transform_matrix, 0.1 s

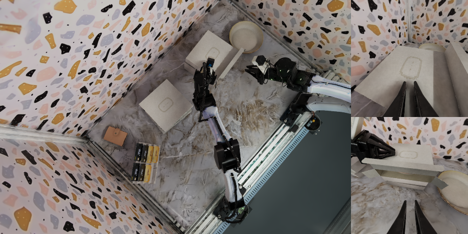R 334 -259 147, 85 15 -50, 18 -98 0, 17. L 504 -156 145, 34 -89 -31, -93 -36 -1, 16. Camera 367 282 1164, 10 -13 -99, -79 -62 0
right matrix: 0.488 0.179 0.854 0.334 0.089 -0.984 0.155 -0.259 0.868 0.001 -0.496 0.147; gripper: 0.017
left matrix: 0.102 -0.933 0.344 0.504 -0.294 -0.359 -0.886 -0.156 0.950 -0.010 -0.311 0.145; gripper: 0.016

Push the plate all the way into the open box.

right matrix: 0.487 0.176 0.856 0.335 0.091 -0.984 0.151 -0.259 0.869 0.005 -0.495 0.147; gripper: 0.018
left matrix: 0.143 -0.933 0.329 0.501 -0.333 -0.359 -0.872 -0.154 0.932 0.015 -0.362 0.127
